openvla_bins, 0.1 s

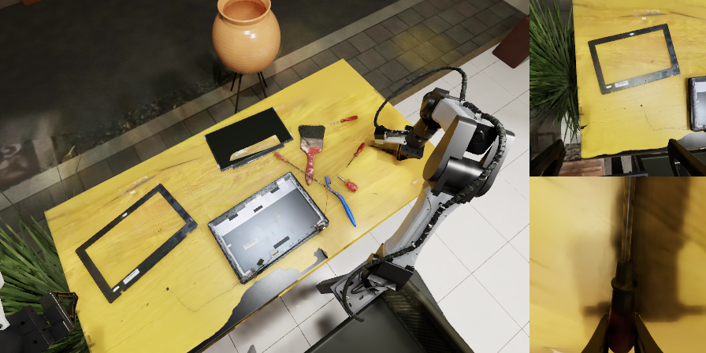R 449 -71 886, 1 41 91, 37 -85 38, 22. L -364 228 442, -16 -1 99, 86 -49 14, 93. Camera 792, 0 -41 -91

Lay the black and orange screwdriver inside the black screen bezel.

126 124 117 128 127 129 0 128 128 128 128 128 128 255
